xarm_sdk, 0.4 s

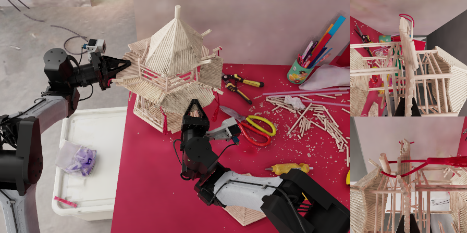R 407 -72 218, 100 -5 2, 2 4 -100, 5. L 537 117 220, 30 -95 1, -3 0 100, 7. Camera -14 -7 887, 50 -2 -87, -1 -100 1
right.set_servo_cartesian([406.9, -71.5, 218.1, -88.8, 2.2, -92.9])
right.set_gripper_position(46)
left.set_servo_cartesian([537.4, 117.1, 220.3, 89.7, -1.8, 17.6])
left.set_gripper_position(62)

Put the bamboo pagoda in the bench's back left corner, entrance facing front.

right.set_servo_cartesian([420.9, -42.1, 194.8, -90.5, -1.3, -104.7])
right.set_gripper_position(0)
left.set_servo_cartesian([592.5, 108.6, 197.6, 90.6, 1.9, 9.3])
left.set_gripper_position(12)
